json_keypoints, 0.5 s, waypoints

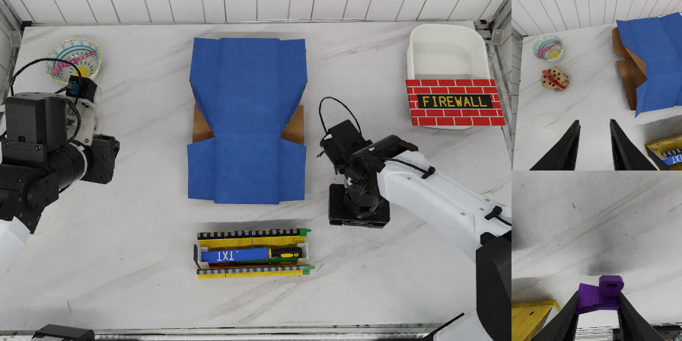R 246 -175 40, -3 -2 -100, -9 -100 2, 48. L 324 256 199, 62 -11 -77, -18 -98 0, 41. Camera -7 6 846, 40 0 -91, -1 -100 0
{"right": {"points": [249.6, -172.0, 159.5, 249.1, -141.1, 38.7, 243.1, -208.3, 40.4]}, "left": {"points": [249.3, 269.6, 291.9, 318.9, 225.9, 199.2, 329.8, 286.2, 199.2]}}

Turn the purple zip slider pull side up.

{"right": {"points": [199.5, -160.0, 133.3, 281.5, -172.7, 45.8, 277.7, -195.9, 48.9]}, "left": {"points": [249.4, 269.6, 291.7, 318.7, 225.4, 198.9, 329.8, 286.8, 199.0]}}
